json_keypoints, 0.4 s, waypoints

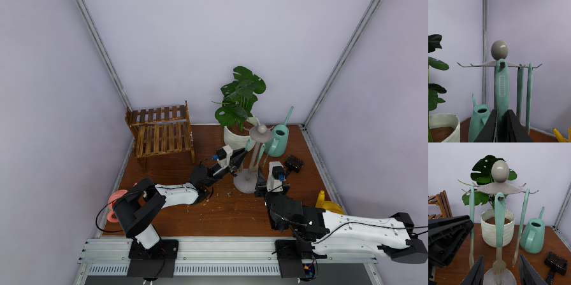R 201 -127 338, 100 4 -4, 5 -100 2, 38. L 283 -60 333, 47 -79 39, -86 -51 0, 13. Camera -116 52 883, 63 0 -78, 0 -100 0
{"right": {"points": [81.6, -132.4, 343.6, 200.1, -97.9, 337.7, 202.7, -156.2, 338.9]}, "left": {"points": [226.2, 35.2, 286.2, 268.6, -68.3, 332.6, 296.7, -51.7, 332.5]}}

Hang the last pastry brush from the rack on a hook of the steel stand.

{"right": {"points": [81.7, -132.5, 343.4, 200.1, -98.1, 337.5, 202.7, -156.3, 338.8]}, "left": {"points": [227.4, 33.9, 284.0, 259.0, -76.4, 329.8, 309.1, -46.6, 329.6]}}
